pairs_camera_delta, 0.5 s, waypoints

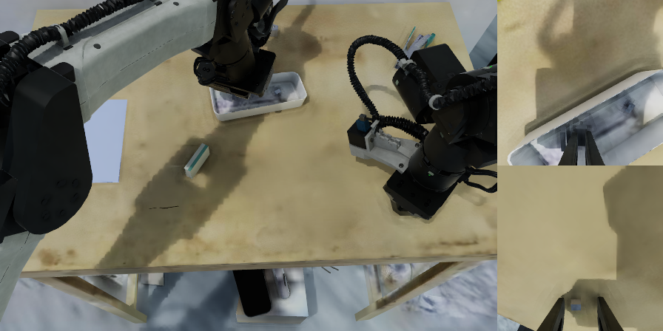R 225 49 585, 1 46 89, 66 -66 34, 31. L -6 -122 660, 15 23 96, 93 31 -22, 8. Camera 555, 1 -45 -89

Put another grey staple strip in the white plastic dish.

R: grip=+1 | L: position x=+1 y=-5 z=-3 rotation rx=+0.8 ry=-0.2 rz=-0.1 grip=-7
